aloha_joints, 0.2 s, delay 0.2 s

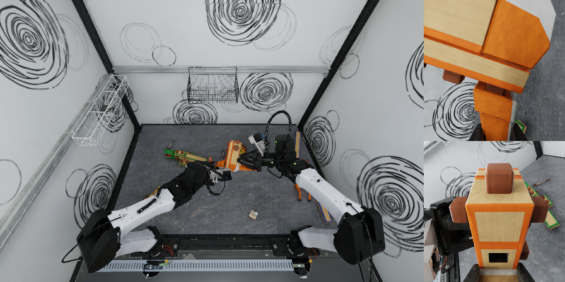R joints 17 75 55 -9 -56 6, 290 -64 263, 21 94 -27, 82 -33 -48, 31. L joints -47 69 43 2 -12 57, 288 41 211, 76 -53 -39, -55 -18 -82, 24. Camera -126 65 886, 64 -1 -77, 0 -100 1
[-0.825, 1.200, 0.745, 0.041, -0.202, 0.996, 0.26, 0.303, 1.300, 0.960, -0.157, -0.974, 0.098, 0.33]

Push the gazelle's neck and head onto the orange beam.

[-0.822, 1.200, 0.746, 0.040, -0.203, 0.997, 0.13, 0.326, 1.300, 0.959, -0.154, -0.983, 0.127, 0.20]
